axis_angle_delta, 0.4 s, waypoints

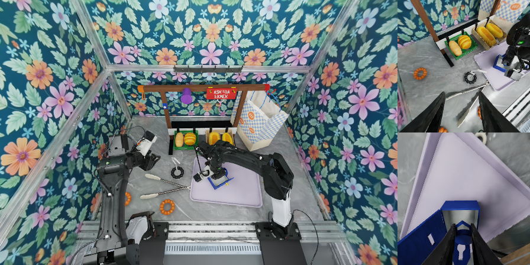R 243 -16 78, -3 -1 -100, 88 48 -3, 28. L 253 269 267, 60 -41 -69, -54 -84 2, 56. Camera -127 72 901, 63 -1 -78, 0 -100 1

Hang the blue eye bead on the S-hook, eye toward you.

right position: 0.3 1.6 5.8; rotation: 0.97 -0.06 -0.22 14.2; gripper: 2.2
left position: 1.1 -4.4 1.1; rotation: -0.13 -0.41 -0.91 22.9; gripper: 5.6
